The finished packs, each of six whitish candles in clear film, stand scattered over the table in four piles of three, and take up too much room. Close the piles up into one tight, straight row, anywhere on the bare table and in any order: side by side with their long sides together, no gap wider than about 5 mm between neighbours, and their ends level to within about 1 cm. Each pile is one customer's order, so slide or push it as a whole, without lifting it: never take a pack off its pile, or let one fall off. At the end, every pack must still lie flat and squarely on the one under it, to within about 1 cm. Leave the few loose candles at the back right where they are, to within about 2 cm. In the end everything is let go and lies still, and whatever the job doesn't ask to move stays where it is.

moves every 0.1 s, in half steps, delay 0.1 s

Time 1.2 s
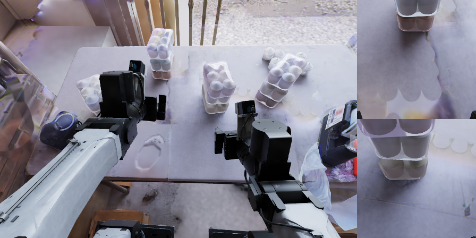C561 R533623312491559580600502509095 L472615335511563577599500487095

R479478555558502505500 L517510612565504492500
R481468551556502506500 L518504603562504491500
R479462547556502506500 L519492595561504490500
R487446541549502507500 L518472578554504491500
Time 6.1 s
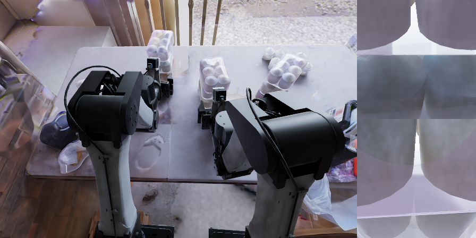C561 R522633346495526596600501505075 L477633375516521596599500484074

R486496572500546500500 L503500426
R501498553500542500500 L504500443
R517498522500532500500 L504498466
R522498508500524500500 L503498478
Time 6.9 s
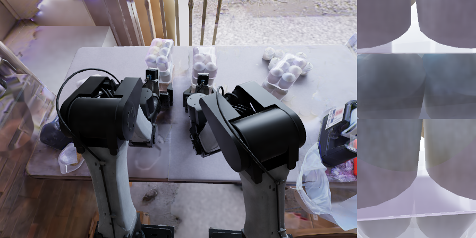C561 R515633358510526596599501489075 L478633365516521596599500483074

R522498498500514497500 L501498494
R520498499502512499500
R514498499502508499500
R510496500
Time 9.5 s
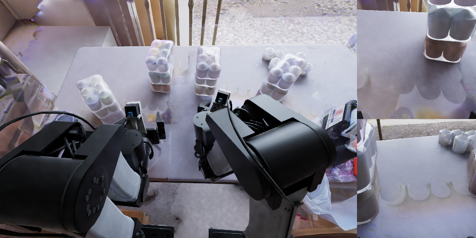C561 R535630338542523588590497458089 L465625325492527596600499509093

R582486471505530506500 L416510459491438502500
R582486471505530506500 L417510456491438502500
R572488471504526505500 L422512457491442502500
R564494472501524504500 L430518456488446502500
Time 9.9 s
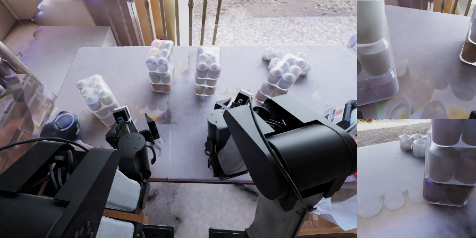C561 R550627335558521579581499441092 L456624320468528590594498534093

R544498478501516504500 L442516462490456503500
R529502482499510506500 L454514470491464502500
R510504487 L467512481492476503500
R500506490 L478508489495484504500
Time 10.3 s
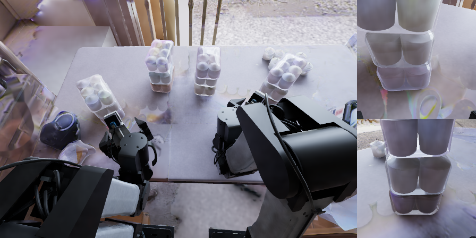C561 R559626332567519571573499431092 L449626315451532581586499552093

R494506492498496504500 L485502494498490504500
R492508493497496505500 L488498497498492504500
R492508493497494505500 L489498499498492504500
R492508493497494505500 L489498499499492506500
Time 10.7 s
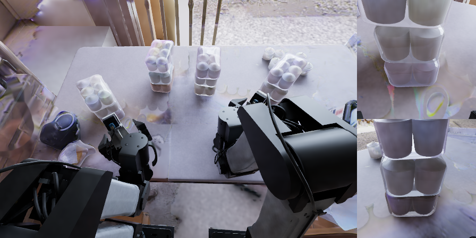C561 R560625332568520571572500431092 L449627314450533580585499553093

R492506496498494504500 L491498502501494504500
R491504502498494504500 L495498504
R492504503 L499494506
R494502502 L501492507
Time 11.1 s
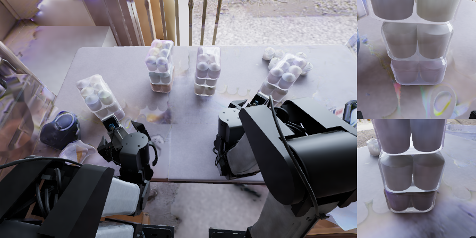C561 R559626331567521571573500432092 L447627313447533578583502556093

R496502501 L501494504
L502498503
hold
hold
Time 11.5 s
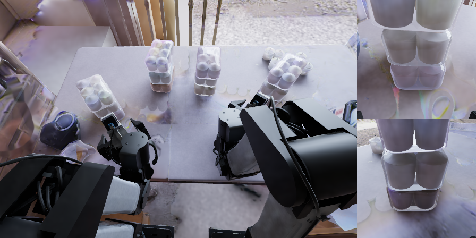C561 R559626331566522572574500433092 L447626314447531579583500556093

hold
hold
R520514525 L488518520501502502500
R540528550498498501500 L475536543504502502500
R552534566 L469534558507502502500
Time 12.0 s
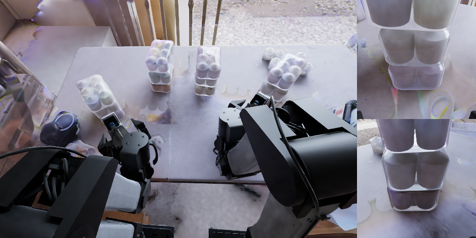C561 R560627332566523572574501432092 L447629315446532578583502556093

R550530570 L470510565516504500500
R539518566502492496500 L476474570526508500500
R534512562502492496500 L476482563518508501500
R530508550502494496496 L480492546511508501495
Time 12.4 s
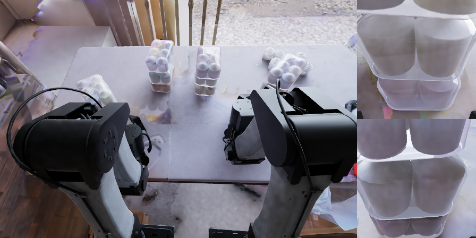C561 R569632342566523571573502432092 L441634324444529578582502558093

R522504541502494496500 L486496537506508501495
R511504527499496496500 L495500519503508500500
R506508518 L500500510500506500500
R503508510 L501504502
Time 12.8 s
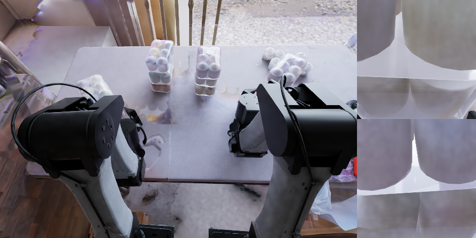C561 R572631347565522573574502433089 L438633330445525580583501556089

R503510508 L500506500
R503510508498498497490 L500506500499504498490
R505510506498498497490 L500506500499504498490
R505506506499500498484 L500504500499502498483
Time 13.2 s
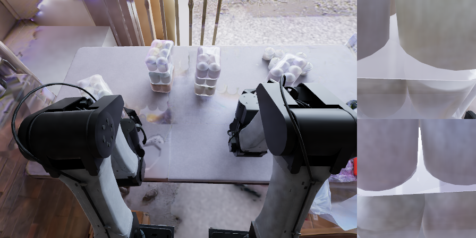C561 R572632347565522573575501433082 L438633330446525580583501556082

R504500505502500499488 L502502499499502498488
R494494505502496499493 L508502507499506498493
R486494508503492500494 L510500513499510498494
R467494510503482500494 L519500533499522498494
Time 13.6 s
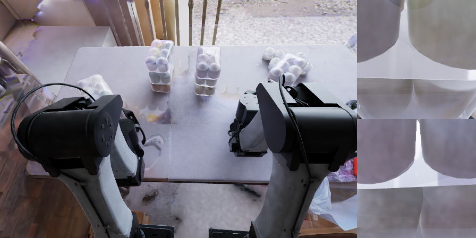C561 R573633347565523572574500433075 L438633330446526580583501556075

R450494514502472499504 L528500554499534498504
R428494519502458499500 L538500577499548498500
R409494521503448500500 L549502591500558500490
R392494525503440500500 L556502596500564500490
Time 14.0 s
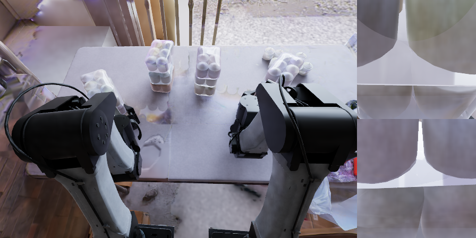C561 R570633348560522577579500439075 L439633336456526586589501546075

R382494528501436502500 L561502600499566498504
R378494530501434502500 L564504597497568500500
R379494527501434502500 L564504597497568500500
R395496522501442502500 L565504594497568500490
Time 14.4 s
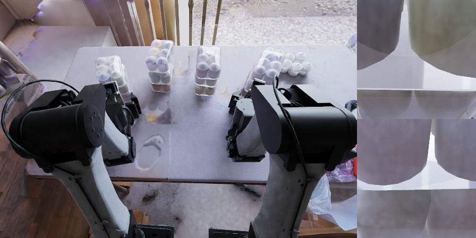C561 R559633351540523589591500458075 L443633352480525595598500520075

R410496515501452502500 L563506593497568500490
R432496508501466502500 L557506572497556500504
R448496503501476502500 L550506550496546498500
R459496500501482502500 L539506523496530498490
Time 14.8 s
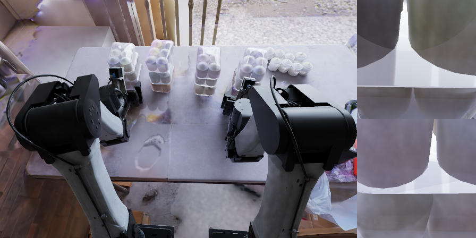C561 R551633354525523594596500474075 L448633366506525597600500494075

R463496499501484502500 L530506509496520498490
R463496499501484502500 L524506501496514498504
R466496499501486502500 L520506502497512500500
R476496499501490502500 L518506501497510500500
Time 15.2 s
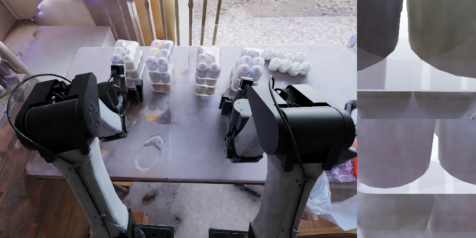C561 R548633354521523595598501478075 L450633368512525596599500487075

R489496499 L518506501497510500500
R500496500 L516506500497508500500
R504496499 L514506499499506498500
R506496501 L512506498
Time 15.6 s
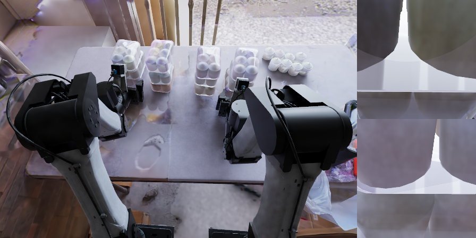C561 R545633354517523596598501482075 L450633368514526596599500485075

R506496501 L509506498
R506496501 L507506499499502498490
R504496499 L507506499499502498504
R504496499 L506506498
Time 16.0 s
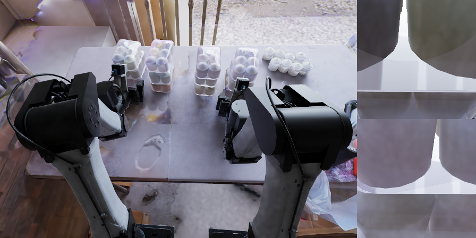C561 R545633354517523596598501482075 L451633369516526595599500484075

R504496499 L504506499
R504496499 L504506499499500498490
R504498499 L503504498499500498504
R506498501 L502506499
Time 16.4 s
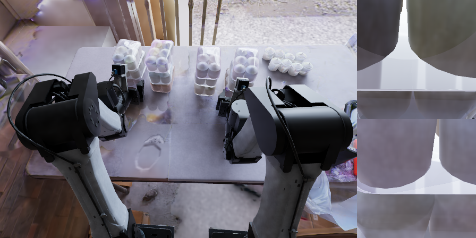C561 R545633354517523596598501482075 L451633369516525595599500483075

R506498501 L502506499
R506498501 L500504497
R506498501 L500504497497500500490
R506498501 L499504498497498500504
R503498500 L499506498
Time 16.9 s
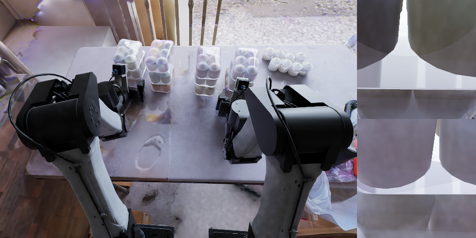C561 R545633354517523596598501482075 L451633369516525595599500483075

L499504498
L499504498
R504498499 L499504498497498500490
R507498499 L489500499497496500490
R510496500502504499500 L478498502497494500504
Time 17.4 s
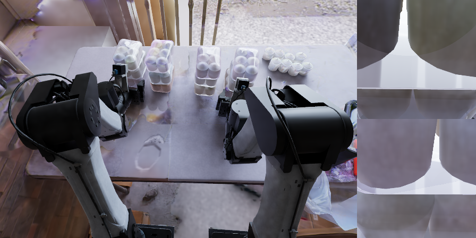C561 R545633354517523596598501482075 L452633369516525595599500483075

R507496499502502499514 L480488501497494500514
R507494499502502499514 L481480502497494500514
R504494499502502499510 L480478503499494498510
R506502498 L475464507506492501500
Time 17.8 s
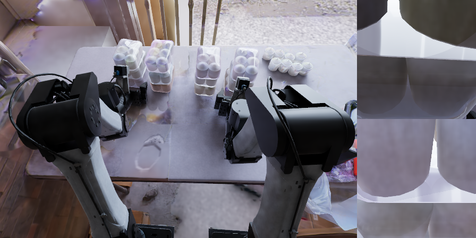C561 R545632354517522596598502482087 L452635368517529594598498482087

R500506462496502498500 L470460472507494502500
R493506427493502498500 L463458437508494501500
R498500410492498499500 L451456419508498501500
R507488418494496499500 L437452427512500503500
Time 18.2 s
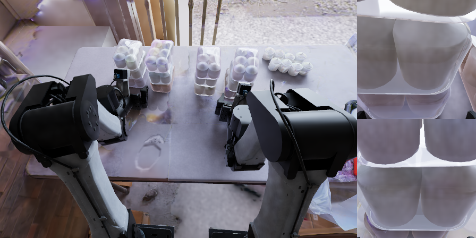C561 R545633346517525595598501482087 L453636361520532593598497480087

R550484453497488500486 L400452477512506506485
R588490479494480499486 L377452516512514506485
R615498506493474498481 L367452552512522508481
R603508518489464496488 L373462565509526508489
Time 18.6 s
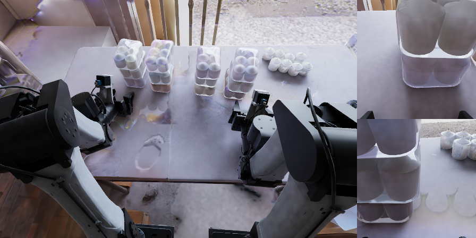C561 R556628338516525595598503483072 L440633357524530592597495477071

R555518553492458496491 L423490574507528505491
R521526578495458497500 L465506579506526501500
R496540598498462497500 L496512588510520500500
R491558604497470500500 L510502599514516499500
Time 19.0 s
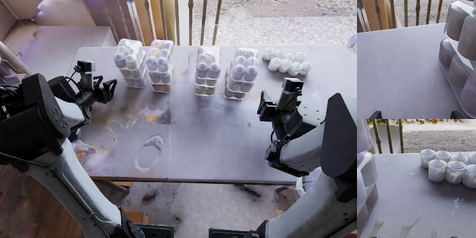C561 R572624347506521598600501494061 L428632371536528589593495464060

R495558596498478501500 L511488601518512501500
R497548589498482501500 L503484594517508499500
R494542566498486501500 L489490567512502498500
R492540547496490501500 L479492547509498498500
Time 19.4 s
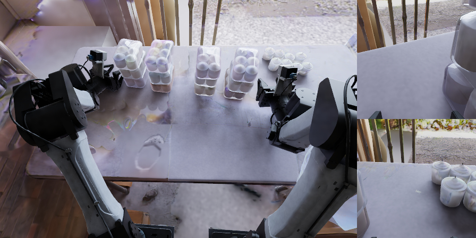C561 R573626363496516599600501504061 L434634387546521586588498453060

R490546523491494502500 L473494524503494498500
R490546510490494503500 L470496511502492499500
R491544505490496503500 L472496504502492499500
R492544503490496503500 L471496502502492499500
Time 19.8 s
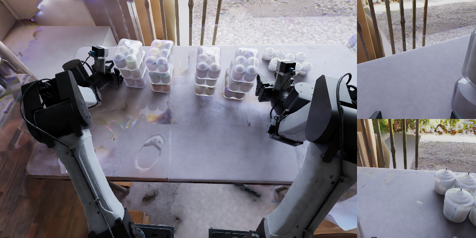C561 R573626367493514599600500507061 L435633391548519586588499452060

R494544502490498503500 L471496502502492499500
R494544502490498503500 L471496502502492499500
R494538502490498503500 L474498503502492499500
R496522501493498501500 L480498503503494500500
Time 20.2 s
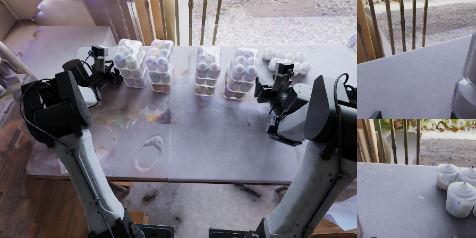C561 R573630367492517598600502508061 L435633391547519586588498452060

R497506502 L481498502501494502500
L483500501501494502500
L486500501
L487500500
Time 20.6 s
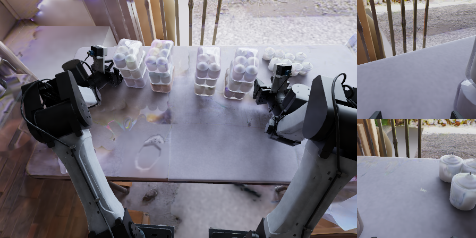C561 R572632367491519598600503508061 L434633392547518586588497453060

L493500501
hold
hold
hold
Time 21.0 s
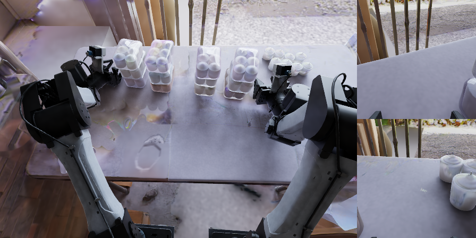C561 R572632367491519598600502508061 L433633392545518587589498454060

hold
R493498501 L507498499
R487498503 L514498499501502502500
R470498504500498500500 L533498497501506502500
R457498506500496500500 L552496495501508502500
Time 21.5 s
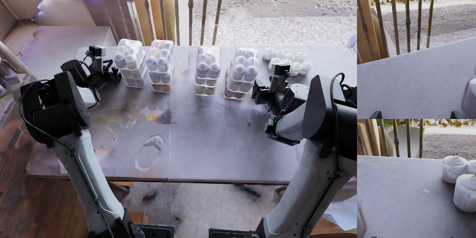C561 R570632368490519598599502510061 L432633392544518588589498455060

R448498505501494502500 L564494490500510500500
R443498505501494502500 L578492489497512500500
R434498504 L590488488496514498500
R426500503501494502500 L593486488496514498500
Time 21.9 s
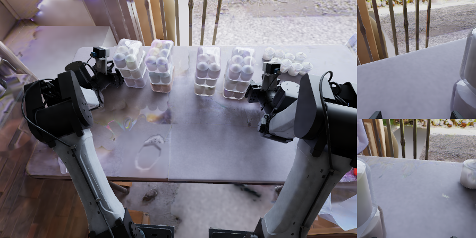C561 R562632370487519597599501513061 L438633391545517587589500454060

R419500501500492503500 L593484485496512498500
R420500499500492503500 L599484483498512497500
R422502498500492503500 L604484484498518497500
R415500496500490503500 L604482484498522497500
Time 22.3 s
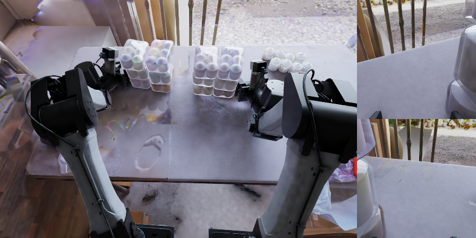C561 R554632371486519597599500514060 L445634390545518587589500454060

R406500498498490504500 L604482484498520497500
R399502498499490506500 L615482478498520497500
R399502496499488506500 L627482476499524496500
R401502494499486506500 L631482475500528497500
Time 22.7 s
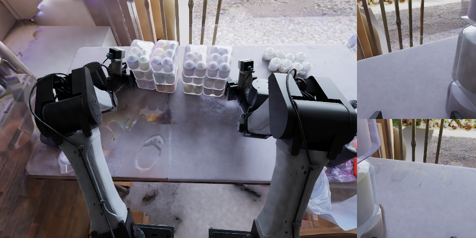C561 R544632373485519597599499515060 L451634388545519587589500454060

R417502492498484504500 L619480477500530497500
R410500490500476503500 L628482475499536496500
R409500488500474503500 L628482475499538496500
R409500488500474503500 L628482475499540496500
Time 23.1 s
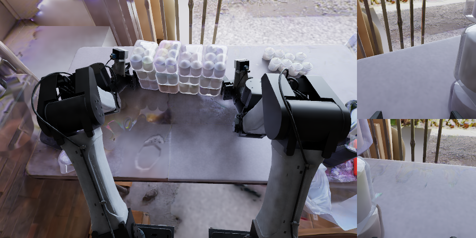C561 R543632373488519597599501512060 L452634388543519588590500456059

R409500488500474503500 L628482475500540497500
R409500488500472503500 L628482475500540497500
R409500488501472502500 L628482475499540496500
R407500489500472500500 L628482475499540496500
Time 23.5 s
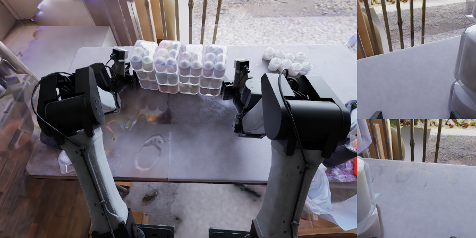C561 R543632373488519597599501512060 L452634388543519588590500456059

R409500488500472500500 L628482475499540496500
R409500488501472502500 L628482475499540496500
R450498489501482502500 L591480479499532496500
R493494488501494502500 L553478483499524496500
R524494489501502502500 L526476487499520496500
R555492489501508502500 L499476493500514497500
R554458488501508502500 L473474496500508497500
R548426490500508500500 L453474502500500497500
R521406491 L454442500
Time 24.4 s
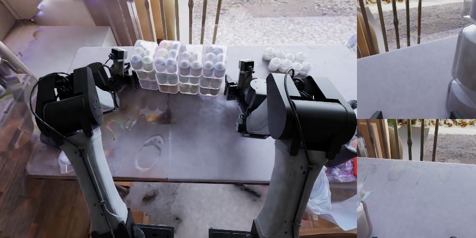C561 R548632372490520597599502510060 L451634388545520587589498454059

R500396497 L472412500
R478432497 L504392502506506501500
R458474498496498501500 L522372505508508501500
R438496499494494502500 L546380507512510503500
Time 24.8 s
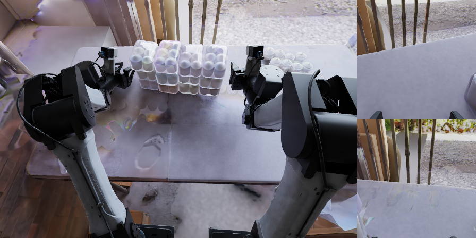C561 R547618373490517598599501510060 L444631387542523588591495458059

R433496499497494502500 L563402506512512503500
R453488499501494502500 L585430504510514503500
R446488497501490502500 L598448501508516501500
R449488497501488502500 L581452502508516501500
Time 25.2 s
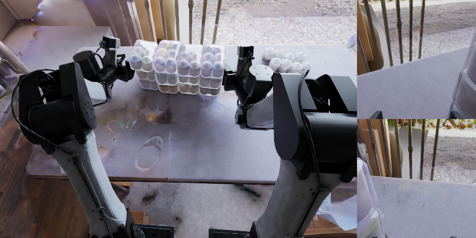C561 R542619373490520598600500510060 L450624388545522587589496455059

R451488496502488503500 L562446504511514501500
R451488496502486503500 L562444504512516503500
R451488496502486503500 L561442503512516503500
R451488496502486503500 L561442503512518503500
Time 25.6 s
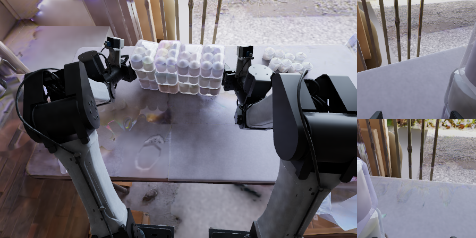C561 R542619373491520598600500509060 L452624388544523587590495456059

R449486497502486503500 L562442501512518503500
R451488496502486503500 L562442501512518503500
R451488496502486503500 L562442501512518503500
R451486496502486503500 L560444501512518503500
R449488497502486503500 L561444503512518503500
R477486493502490503500 L532442502512514503500
R503486490502494503500 L504442502512510503500
R528486488502498503500 L480442501512506503500
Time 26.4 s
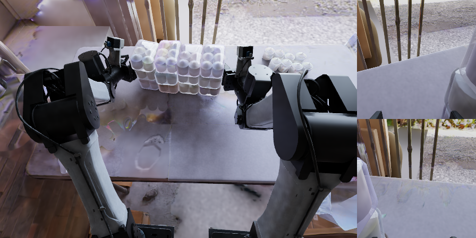C561 R542619373491520598600500509060 L452625388544523587590494456059

R552486485502504503500 L454440500512500503500
R539474443 L448432457515500503500
R520464403 L450426415514500504500
R490446372 L454422378514500504500
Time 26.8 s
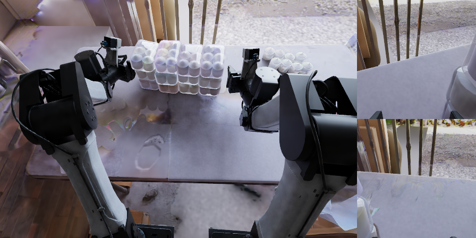C561 R547622366491524597600502508060 L448624383544524586590491456059

R482422374513500500500 L465410372519504508500
R474418380513498500500 L480408375520508509500
R465426382507498499500 L490416375516510510500
R450436386500494500500 L507420374510514513500
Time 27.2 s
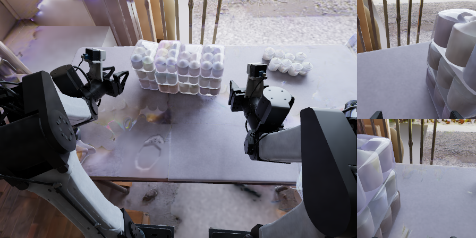C561 R543613348490522597600502510060 L444616365544524587590492457059

R443450387490492500500 L519424373503516513500
R437464389480490498500 L529430370496518514500
R436482387472490497500 L537442366490520513500
R442504395466492496500 L540460374486520511500
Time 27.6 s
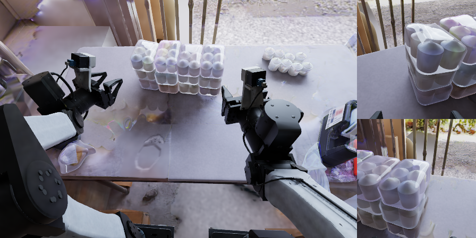C561 R531597331481517597598500519060 L446604346546525585588499453059

R453528402461496495500 L541476381482518506500
R474544426461502495500 L535494403483516501500
R491540446466506496500 L529502421484512500500
R508526471478510497500 L520506448490510497500
